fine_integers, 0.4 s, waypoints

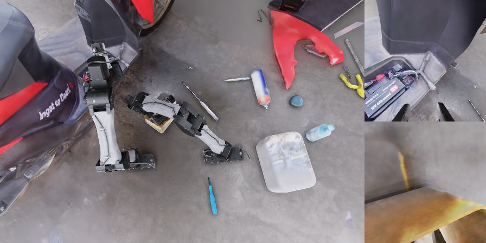R 213 56 57, 2 -41 -91, -79 -57 24, 19. L 336 236 426, 83 1 -56, 9 -99 12, 32. Camera -164 -5 1298, 27 -2 -96, -8 -100 0
21285,5604,5726,24822,-12028,2840,1879,33634,23574,42598,27201,2132,14359,3191

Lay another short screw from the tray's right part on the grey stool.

21572,5247,2245,24801,-12016,2868,1842,33633,23574,42604,27188,2123,14376,3222
